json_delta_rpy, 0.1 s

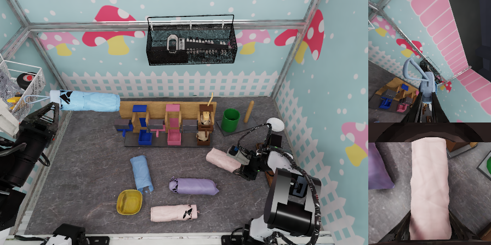R 286 -298 50, 31 48 -82, 88 -46 7, 58. L 245 255 481, 97 -20 11, -20 -57 79, 16. Camera -116 -70 882, 61 0 -79, -1 -100 0

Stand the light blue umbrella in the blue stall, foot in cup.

{"right": {"grip": 0.18}, "left": {"position": {"x": -0.2, "y": -0.4, "z": -0.1}, "grip": 0.00}}
